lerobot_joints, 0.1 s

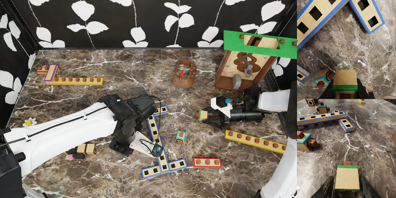R joints -11 122 62 -32 -65 -92, 351 -217 21, 16 89 -43, 98 -18 -1, 44. L joints -47 99 71 -60 -1 67, 212 76 81, 3 0 -100, -91 41 -2, 31. Camera 1 5 712, 53 1 -85, 0 -100 -1
{"right_j1.pos": -10.7, "right_j2.pos": 121.9, "right_j3.pos": 61.5, "right_j4.pos": -32.0, "right_j5.pos": -64.5, "right_j6.pos": -92.1, "right_grip.pos": 48, "left_j1.pos": -47.3, "left_j2.pos": 99.4, "left_j3.pos": 71.1, "left_j4.pos": -60.2, "left_j5.pos": -1.4, "left_j6.pos": 66.6, "left_grip.pos": 34}

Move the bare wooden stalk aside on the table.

{"right_j1.pos": -10.6, "right_j2.pos": 123.0, "right_j3.pos": 61.8, "right_j4.pos": -30.6, "right_j5.pos": -67.6, "right_j6.pos": -92.2, "right_grip.pos": 46, "left_j1.pos": -47.3, "left_j2.pos": 99.4, "left_j3.pos": 71.1, "left_j4.pos": -60.2, "left_j5.pos": -1.4, "left_j6.pos": 66.6, "left_grip.pos": 0}
